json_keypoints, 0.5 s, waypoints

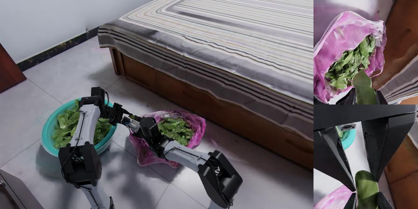R 396 136 229, 79 54 -28, 58 -53 62, 28. L 406 165 237, 30 -70 -65, 72 -28 64, 26. Camera -88 12 890, 67 2 -75, 2 -100 0
{"right": {"points": [301.4, 70.9, 262.7, 382.4, 148.9, 214.5, 410.3, 123.5, 243.9]}, "left": {"points": [369.7, 249.1, 314.9, 422.6, 158.9, 251.8, 389.7, 171.8, 222.4]}}

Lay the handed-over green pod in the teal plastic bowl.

{"right": {"points": [301.1, 70.9, 262.7, 377.8, 152.7, 210.0, 414.0, 119.9, 248.1]}, "left": {"points": [368.9, 249.1, 315.0, 420.8, 159.2, 251.1, 389.8, 171.4, 223.4]}}
